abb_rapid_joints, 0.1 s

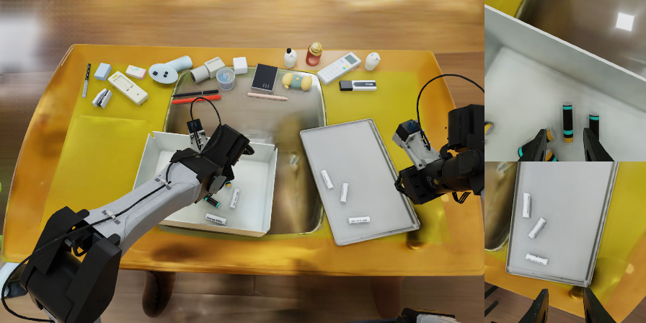R joints -9 79 68 -64 -8 -28, 287 -333 162, 29 9 -95, 34 -94 1, 35. L joints -39 113 81 -37 -24 -50, 388 85 69, 51 11 -85, 25 -97 3, 37. Camera 36 21 818, 44 -3 -90, -6 -100 0
T_ROB_R: MoveAbsJ [-9.2,78.7,68.2,-63.5,-7.8,-28.1], vmax, fine, tool0;
T_ROB_R: g_MoveTo 35.4;
T_ROB_L: MoveAbsJ [-39.0,112.8,80.5,-36.6,-23.9,-49.6], vmax, fine, tool0;
T_ROB_L: g_MoveTo 37.1;

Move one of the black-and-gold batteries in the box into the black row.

T_ROB_R: MoveAbsJ [-11.1,80.0,70.4,-65.0,-8.8,-29.9], vmax, fine, tool0;
T_ROB_R: g_MoveTo 35.8;
T_ROB_L: MoveAbsJ [-39.9,115.1,80.3,-35.2,-25.8,-50.9], vmax, fine, tool0;
T_ROB_L: g_MoveTo 35.8;
